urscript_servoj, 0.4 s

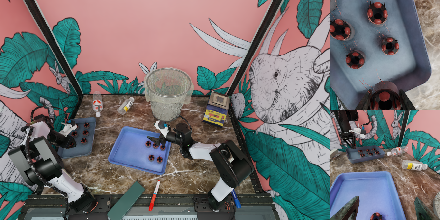R joints 34 95 38 45 -32 -10, 322 10 168, 41 90 -17, 91 -41 6, 79. L joints 33 99 72 -59 13 50, 281 467 84, 18 -15 -97, -25 -96 10, 35. Camera -125 -23 900, 63 -4 -77, -1 -100 4
servoj([0.5979, 1.6594, 0.6679, 0.7938, -0.5546, -0.1768]) # right
rq_move(32) # right
servoj([0.5719, 1.7286, 1.2529, -1.0364, 0.2272, 0.8716]) # left
rq_move(156) # left

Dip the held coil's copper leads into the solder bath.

rq_move(31) # right
servoj([0.4416, 1.6915, 1.3480, -1.2478, 0.3145, 0.7095]) # left
rq_move(193) # left
